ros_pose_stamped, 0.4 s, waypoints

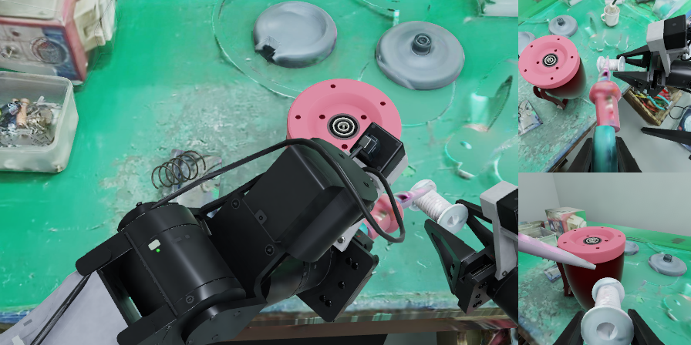R 370 -196 177, 83 53 -15, 54 -84 -1, 41. L 284 -66 297, 51 -48 -72, -69 -72 0, 21. Camera -2 3 855, 54 2 -84, 1 -100 -1
right_pose: {position: {x: 0.3700, y: -0.1956, z: 0.1766}, orientation: {x: -0.727, y: -0.211, z: -0.626, w: 0.186}}
right_gripper: {position: 0.0414}
left_pose: {position: {x: 0.2842, y: -0.0657, z: 0.2974}, orientation: {x: 0.859, y: -0.346, z: 0.351, w: 0.139}}
left_gripper: {position: 0.0209}

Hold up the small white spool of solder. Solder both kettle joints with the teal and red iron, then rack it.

right_pose: {position: {x: 0.3691, y: -0.1950, z: 0.1723}, orientation: {x: -0.732, y: -0.211, z: -0.620, w: 0.185}}
right_gripper: {position: 0.0000}
left_pose: {position: {x: 0.2883, y: -0.0713, z: 0.2867}, orientation: {x: 0.860, y: -0.349, z: 0.346, w: 0.139}}
left_gripper: {position: 0.0000}
